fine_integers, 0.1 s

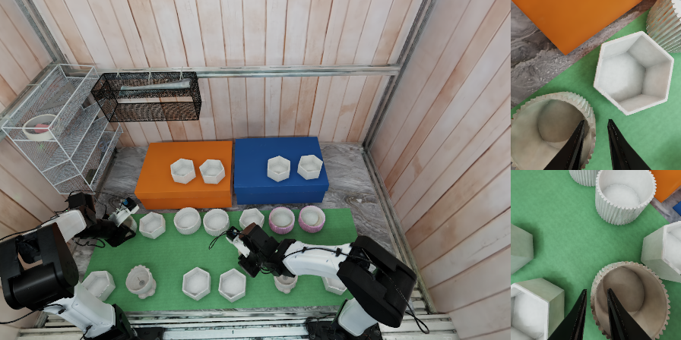R 223 -28 36, 35 45 -82, 79 -61 0, 30. L 324 375 33, 35 -29 -89, -60 -80 3, 29. Camera -120 -64 885, 64 -1 -77, -3 -100 -1
22328,-2764,3621,-24907,-12188,-7846,2958,32446,37503,3281,27473,-9133,6510,2900

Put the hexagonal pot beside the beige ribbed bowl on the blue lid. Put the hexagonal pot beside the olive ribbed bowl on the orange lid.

21114,-4481,7134,-24907,-12135,-7854,3018,31267,38154,6469,27470,-9231,6510,2982
